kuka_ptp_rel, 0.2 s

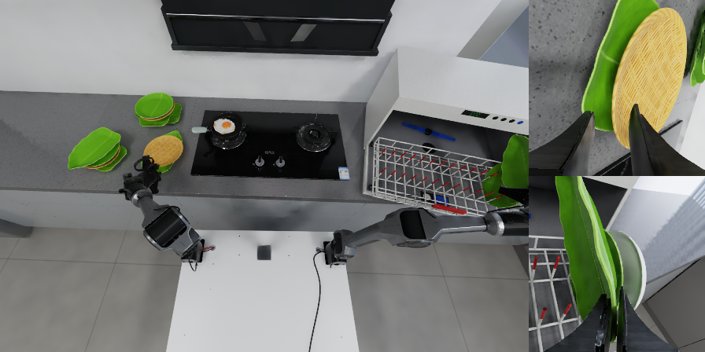R joints -94 105 -120 46 61 -74, 105 -782 299, 58 -71 -40, -57 -70 43, 4. L joints 48 74 -42 -58 37 -12, 288 459 61, 73 11 -67, 66 10 74, 27. Camera -177 6 865, 48 0 -88, 1 -100 1

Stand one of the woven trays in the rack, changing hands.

R: PTP_REL {A1 -0.09, A2 1.45, A3 -1.61, A4 0.10, A5 0.50, A6 -0.25}
R: GRIP(0.0)
L: PTP_REL {A1 0.02, A2 0.00, A3 0.05, A4 -0.07, A5 -0.02, A6 0.10}
L: GRIP(26.4)
